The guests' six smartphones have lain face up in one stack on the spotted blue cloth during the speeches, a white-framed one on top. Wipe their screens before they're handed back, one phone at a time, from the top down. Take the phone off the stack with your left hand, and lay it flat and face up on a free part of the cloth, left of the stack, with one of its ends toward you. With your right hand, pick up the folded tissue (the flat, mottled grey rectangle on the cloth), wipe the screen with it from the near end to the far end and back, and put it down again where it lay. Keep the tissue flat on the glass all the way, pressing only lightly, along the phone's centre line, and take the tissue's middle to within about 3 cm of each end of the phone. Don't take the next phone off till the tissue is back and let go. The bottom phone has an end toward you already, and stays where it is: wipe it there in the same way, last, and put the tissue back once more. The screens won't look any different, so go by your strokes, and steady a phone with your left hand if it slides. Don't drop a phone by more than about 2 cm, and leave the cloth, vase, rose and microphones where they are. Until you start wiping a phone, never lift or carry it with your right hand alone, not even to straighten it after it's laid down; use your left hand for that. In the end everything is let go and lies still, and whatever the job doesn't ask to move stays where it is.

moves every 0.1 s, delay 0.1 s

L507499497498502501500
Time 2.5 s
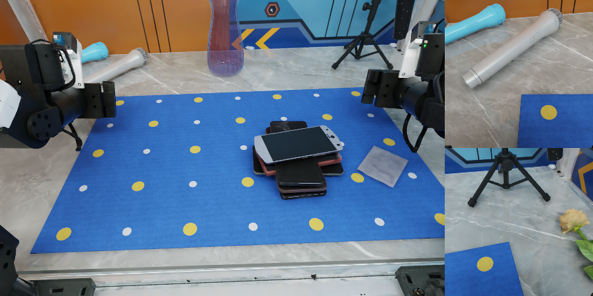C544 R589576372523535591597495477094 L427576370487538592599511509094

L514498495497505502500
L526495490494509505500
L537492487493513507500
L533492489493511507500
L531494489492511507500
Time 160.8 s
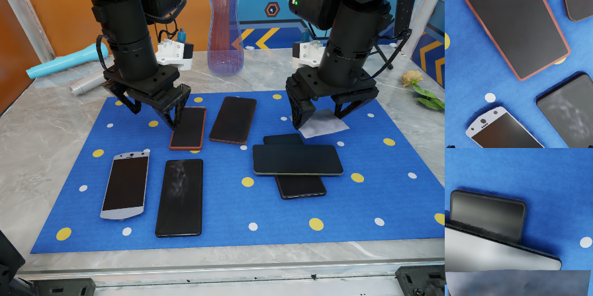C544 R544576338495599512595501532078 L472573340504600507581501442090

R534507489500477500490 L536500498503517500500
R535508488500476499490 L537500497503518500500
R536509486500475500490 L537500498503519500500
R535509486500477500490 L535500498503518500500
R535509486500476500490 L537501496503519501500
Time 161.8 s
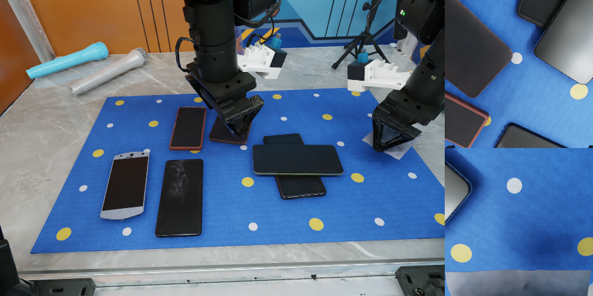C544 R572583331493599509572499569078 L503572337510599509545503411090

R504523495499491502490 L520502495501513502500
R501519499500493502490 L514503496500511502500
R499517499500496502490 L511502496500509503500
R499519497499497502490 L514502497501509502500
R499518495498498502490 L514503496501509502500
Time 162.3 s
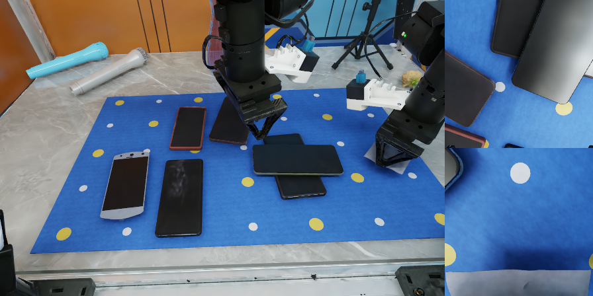C544 R574589331492599510568498574078 L512572336511599509532505406090

R499516495498498502490 L510503496500508502500
R498514495498499502490 L508503498500506502500
R498514495497499502490 L507503498500506502500
R499514494497499502490 L507503496500506502500
R499514493497499502490 L508503496500506502500
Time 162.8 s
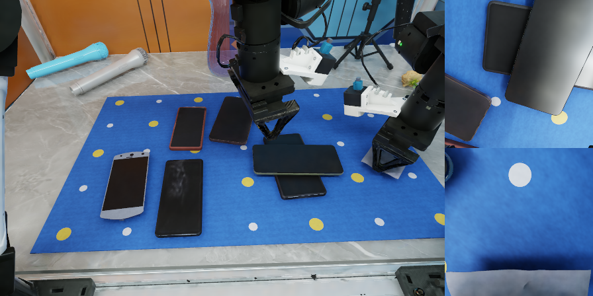C544 R574592332492599511567497574078 L516572335511599509525506403090

R499512492497499502490 L506503497500505502500
R499510493497499502490 L503504498500503502500
R499509493497499502490 L500504498
R499508492496499502490 L499504498
R499508491496499502490 L499504499
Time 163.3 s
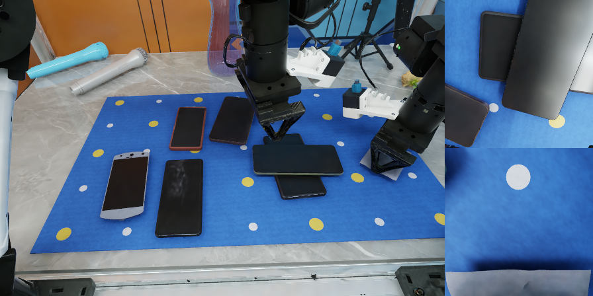C544 R574593332492599512567497574078 L518571335511599508522506403090

R499508491496499502490 L499504499
R499507492497499502490 L499504499
R499504495 L499503499
R499502498
hold
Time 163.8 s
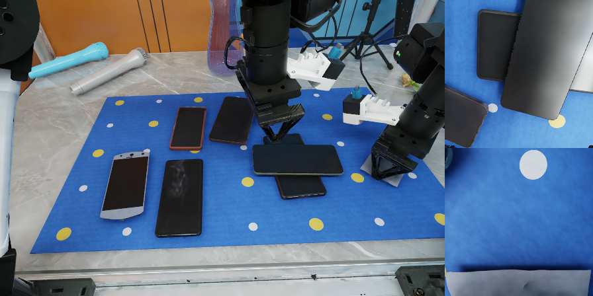C544 R573595330490599508567500575078 L518572335510599508521506402090

hold
hold
hold
R500500500500500499517
R500500500500500499517
R500500500500500499512
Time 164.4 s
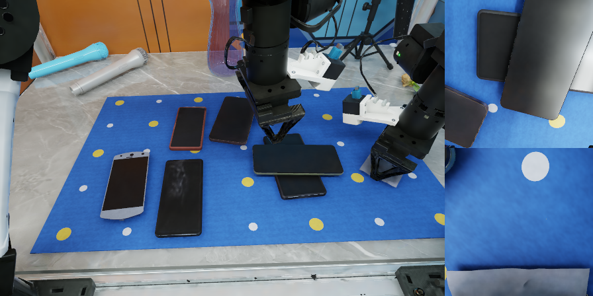C544 R573595330490599508566500575093 L518572335510599508521506402090

hold
hold
hold
R501490500
R501480500
R502465502
